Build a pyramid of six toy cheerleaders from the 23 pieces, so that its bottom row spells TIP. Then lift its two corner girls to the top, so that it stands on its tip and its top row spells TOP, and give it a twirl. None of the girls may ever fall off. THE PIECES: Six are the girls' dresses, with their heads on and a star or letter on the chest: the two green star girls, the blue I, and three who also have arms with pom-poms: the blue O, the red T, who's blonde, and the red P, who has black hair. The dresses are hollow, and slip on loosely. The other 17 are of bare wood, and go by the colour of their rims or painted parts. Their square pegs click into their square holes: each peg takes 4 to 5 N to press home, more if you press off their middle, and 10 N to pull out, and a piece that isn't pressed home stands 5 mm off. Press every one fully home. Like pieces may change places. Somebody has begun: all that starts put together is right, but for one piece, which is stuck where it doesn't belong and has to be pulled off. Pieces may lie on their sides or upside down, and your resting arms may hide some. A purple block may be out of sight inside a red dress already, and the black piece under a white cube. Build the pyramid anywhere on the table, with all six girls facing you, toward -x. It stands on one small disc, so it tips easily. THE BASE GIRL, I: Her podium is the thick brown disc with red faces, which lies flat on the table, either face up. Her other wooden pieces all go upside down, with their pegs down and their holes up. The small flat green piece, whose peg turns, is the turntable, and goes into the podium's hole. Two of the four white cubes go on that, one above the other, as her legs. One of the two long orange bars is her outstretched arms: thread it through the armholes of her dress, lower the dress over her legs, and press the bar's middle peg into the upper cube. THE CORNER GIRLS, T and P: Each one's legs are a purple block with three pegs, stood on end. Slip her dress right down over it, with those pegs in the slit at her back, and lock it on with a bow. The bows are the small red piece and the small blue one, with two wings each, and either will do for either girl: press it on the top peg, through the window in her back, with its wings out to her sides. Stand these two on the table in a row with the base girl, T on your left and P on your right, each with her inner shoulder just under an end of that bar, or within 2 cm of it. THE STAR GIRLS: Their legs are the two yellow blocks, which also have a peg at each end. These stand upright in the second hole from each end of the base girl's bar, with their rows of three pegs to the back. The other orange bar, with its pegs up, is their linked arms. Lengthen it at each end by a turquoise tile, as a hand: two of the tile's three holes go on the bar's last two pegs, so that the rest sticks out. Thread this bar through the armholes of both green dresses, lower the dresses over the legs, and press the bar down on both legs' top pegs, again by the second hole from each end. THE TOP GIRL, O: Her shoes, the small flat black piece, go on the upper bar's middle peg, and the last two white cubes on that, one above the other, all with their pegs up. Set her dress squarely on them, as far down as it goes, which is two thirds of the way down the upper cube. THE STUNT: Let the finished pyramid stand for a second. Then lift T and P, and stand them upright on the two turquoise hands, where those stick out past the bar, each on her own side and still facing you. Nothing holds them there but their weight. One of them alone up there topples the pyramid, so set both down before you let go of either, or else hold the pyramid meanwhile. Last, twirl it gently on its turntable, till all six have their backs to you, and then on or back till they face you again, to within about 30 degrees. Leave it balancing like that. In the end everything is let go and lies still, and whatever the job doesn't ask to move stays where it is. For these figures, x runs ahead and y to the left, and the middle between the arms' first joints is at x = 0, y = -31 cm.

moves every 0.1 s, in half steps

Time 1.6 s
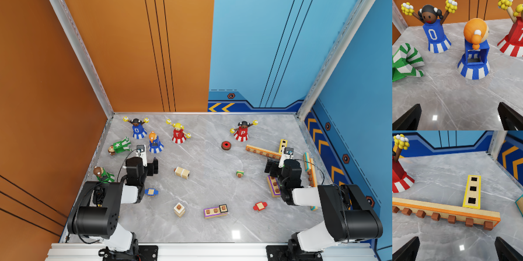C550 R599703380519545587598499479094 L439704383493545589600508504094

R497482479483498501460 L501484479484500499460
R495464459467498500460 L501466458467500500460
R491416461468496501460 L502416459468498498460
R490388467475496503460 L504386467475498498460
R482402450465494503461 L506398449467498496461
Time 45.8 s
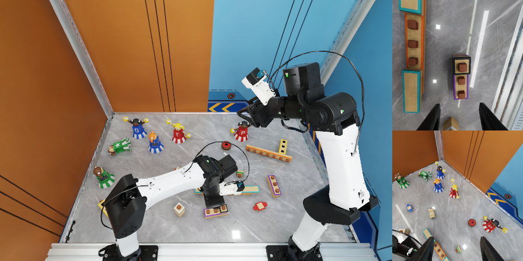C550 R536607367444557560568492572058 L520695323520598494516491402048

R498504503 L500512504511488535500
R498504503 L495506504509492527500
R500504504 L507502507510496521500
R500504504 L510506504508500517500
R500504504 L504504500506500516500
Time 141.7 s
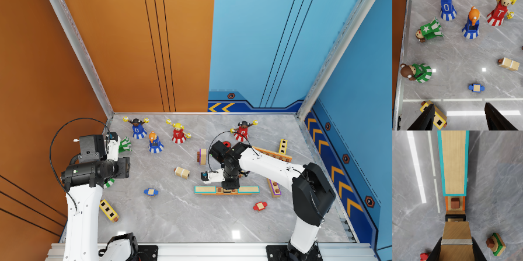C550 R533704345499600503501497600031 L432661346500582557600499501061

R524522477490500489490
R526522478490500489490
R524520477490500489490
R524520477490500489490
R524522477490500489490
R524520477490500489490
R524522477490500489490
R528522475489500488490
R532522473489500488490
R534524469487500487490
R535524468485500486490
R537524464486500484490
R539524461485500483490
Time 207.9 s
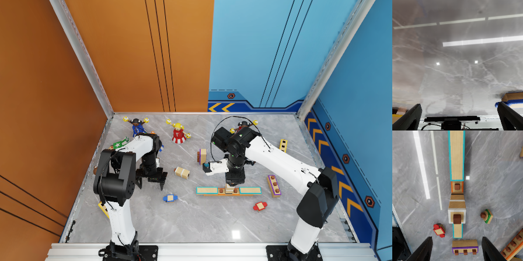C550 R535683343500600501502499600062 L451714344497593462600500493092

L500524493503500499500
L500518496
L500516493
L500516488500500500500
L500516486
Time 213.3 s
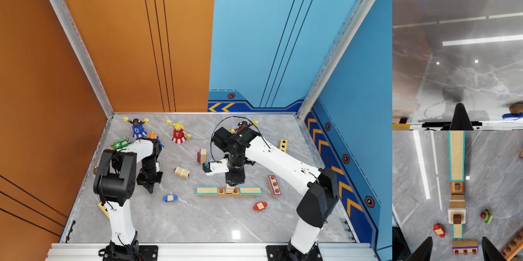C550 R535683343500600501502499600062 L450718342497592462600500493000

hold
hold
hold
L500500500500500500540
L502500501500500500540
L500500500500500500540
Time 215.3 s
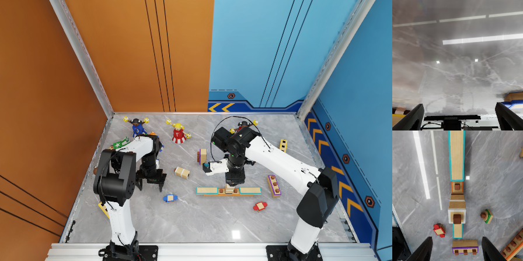C550 R535683343500600501502499600062 L450715343497592461600501493087

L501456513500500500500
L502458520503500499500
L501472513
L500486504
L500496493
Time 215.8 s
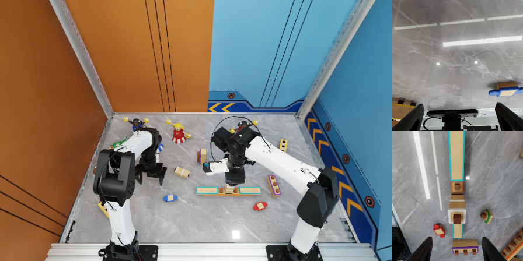C550 R535683343500600501502499600062 L451708347497593463600500493087

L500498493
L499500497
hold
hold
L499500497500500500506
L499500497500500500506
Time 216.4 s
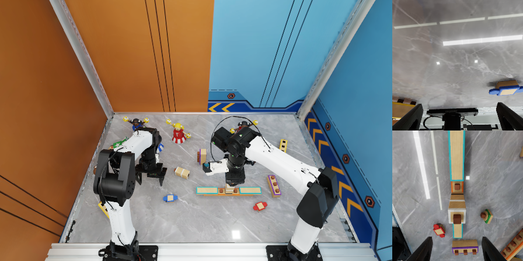C550 R535683343500600501502499600062 L451708346497592462600500493090

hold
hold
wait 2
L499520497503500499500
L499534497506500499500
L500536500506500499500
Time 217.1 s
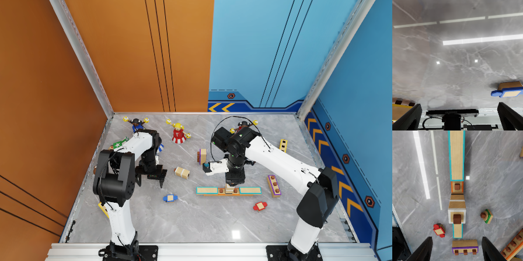C550 R535683343500600501502499600062 L451710345497592461600500493092

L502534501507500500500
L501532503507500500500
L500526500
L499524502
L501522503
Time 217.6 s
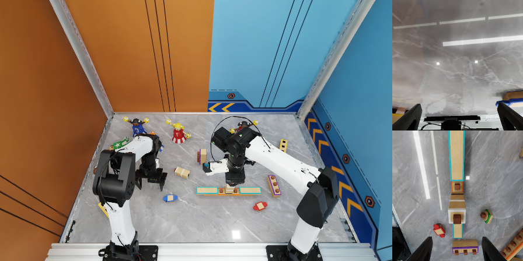C550 R535683343500600501502499600062 L451714343497593462600500493092

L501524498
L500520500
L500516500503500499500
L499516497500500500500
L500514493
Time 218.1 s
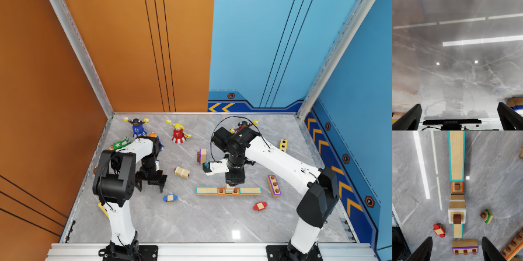C550 R535683343500600501502499600062 L450717342497592462600500493092

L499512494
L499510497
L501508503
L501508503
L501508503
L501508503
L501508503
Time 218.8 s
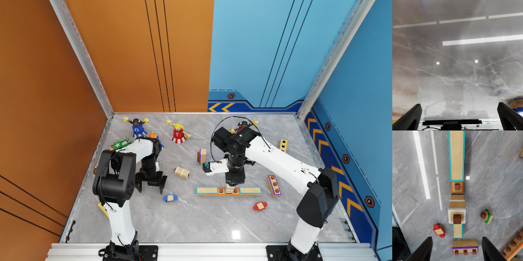C550 R535683343500600501502499600062 L450717342497592462600500493092

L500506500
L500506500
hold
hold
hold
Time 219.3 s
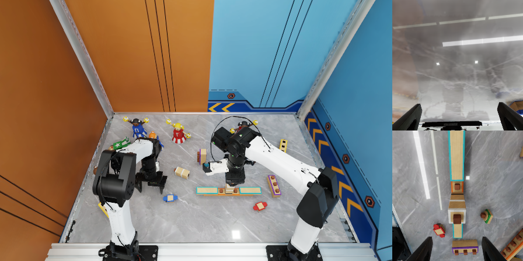C550 R535683343500600501502499600062 L450718342497593462600500493092

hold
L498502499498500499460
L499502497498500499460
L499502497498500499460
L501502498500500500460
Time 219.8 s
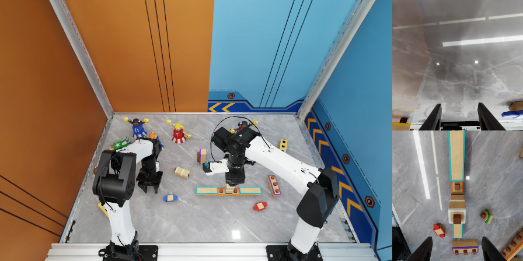C550 R535683343500600501502499600062 L450718342497593462600500492035

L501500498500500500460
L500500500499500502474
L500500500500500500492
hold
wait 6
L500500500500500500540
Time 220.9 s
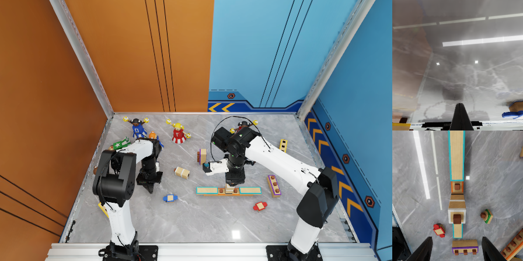C550 R535683343500600501502499600062 L450718342497593462600500492007

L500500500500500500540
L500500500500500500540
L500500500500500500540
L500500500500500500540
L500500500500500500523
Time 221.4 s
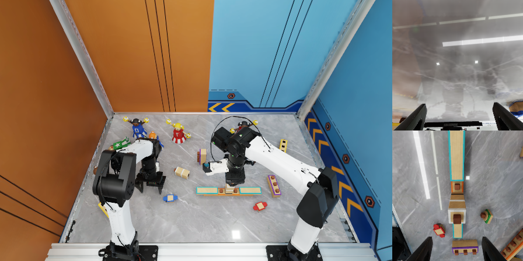C550 R535683343500600501502499600062 L450718342497593462600500492081

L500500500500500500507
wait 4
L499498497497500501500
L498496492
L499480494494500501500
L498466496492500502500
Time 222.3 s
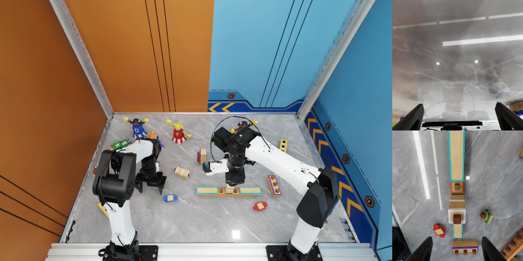C550 R535683343500600501502499600062 L450718341497592462600500492087

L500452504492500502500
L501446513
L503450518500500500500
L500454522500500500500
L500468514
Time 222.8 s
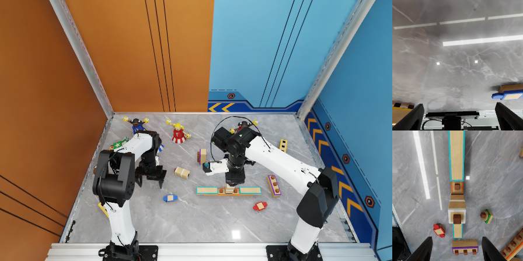C550 R535683343500600501502499600062 L451710345497593462600500492087

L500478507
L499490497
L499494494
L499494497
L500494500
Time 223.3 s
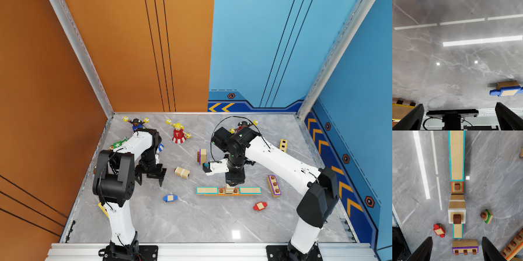C550 R535683343500600501502499600062 L451708346497593463600500492087

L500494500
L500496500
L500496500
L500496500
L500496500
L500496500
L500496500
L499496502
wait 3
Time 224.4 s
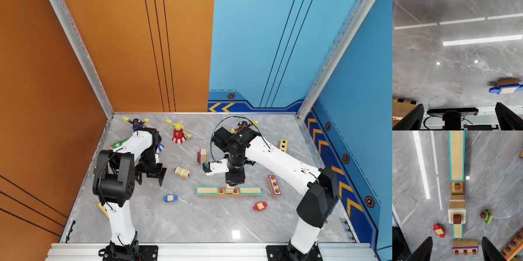C550 R535683343500600501502499600062 L451707346497593462600500492087

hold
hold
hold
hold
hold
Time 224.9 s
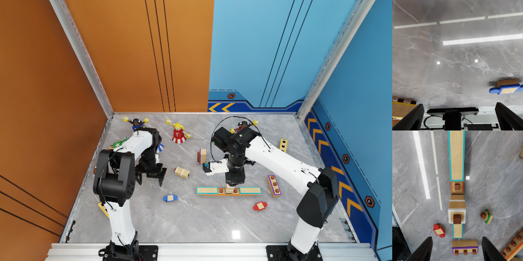C550 R535683343500600501502499600062 L451708346497592462600500492087

hold
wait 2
R513486525503508502500 L514490500510492504506
R526472548507516504500 L529480499517484506506
R535458568510522506500 L539472499525478509500
R541454574512524508500 L550468496535478508500
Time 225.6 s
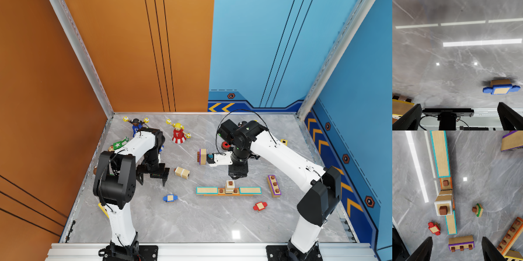C550 R538678351497600506510494599062 L455706345495594466600503496092

R541460569512522508500 L553470496540476504500
R542462565510522506500 L554474497541476502500
R529476544507514504500 L537484505532478502500
R513488525503508502500 L544498505535478497500
R502500508 L550508503540478493500
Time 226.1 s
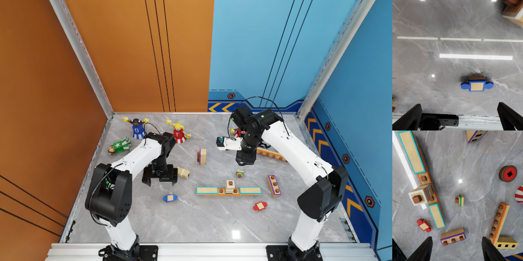C550 R545672361494599512523490597062 L464703343496598483600505505092

R497502505 L544508502538480493500
R497502505 L539504501531486492500
R497500505 L527508503525490494500
R497500505 L515514491517492496500
R497498505 L513510491515494495500
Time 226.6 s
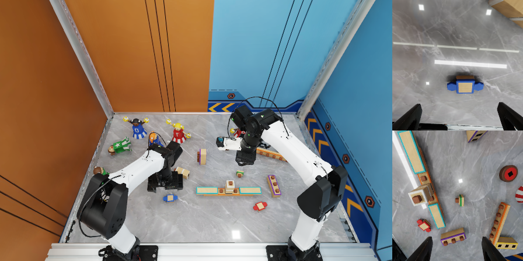C550 R545673361494599512523490597062 L470706339498600492600502509092

R497500505 L513506494515496495500
R497500505 L511502498515496495500
R497500505 L511502498514496497500
R497500505 L509504496514496497500
R497500505 L509504496512498496500
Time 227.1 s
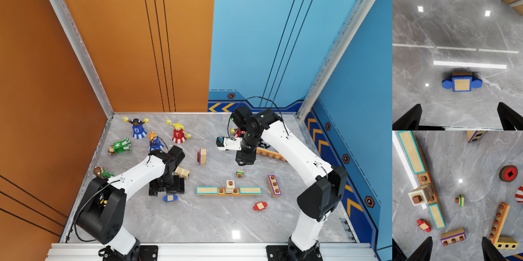C550 R545673361494599512523490597062 L472707336499600494600502508092

R497500505 L506502499512496496500
R497500505 L505498503512496496500
R498500503 L505498508512496496500
L505496508511496498500
L505498508511496498500
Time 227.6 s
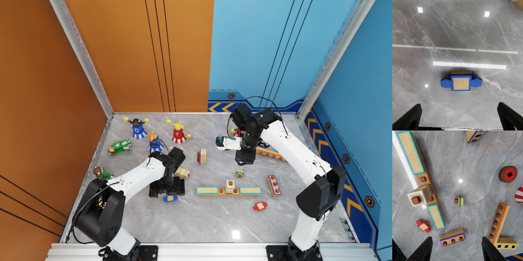C550 R545673361494599512523490597062 L472708335499600495600501508092

L503498507511496498500
L502498508511496498500
L502498508509496496500
L502496508509496496500
L502496508509496496500
L502496508509498496500
L503496507509498496500
L503496507509498496500
L503496507509498496500
L503496507509498496500
L503496507509498496500
L503496507508498498500
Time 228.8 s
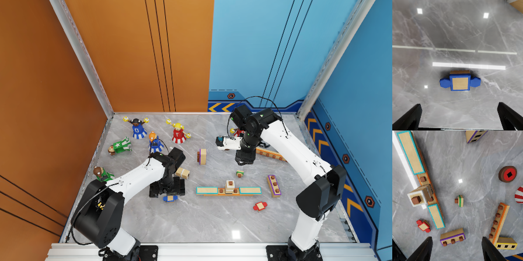C550 R545673361494599512523490597062 L472707335500600497600500508092

L503498507508498498500
L501500506507498500500
L500500507507496500500
L501500506506496499500
L501500506506498499500
L501500506506498499500
L501500506506498499500
L501500506506498499500
L501500506506498499500
L505516518512496496500
L510528525516494494500
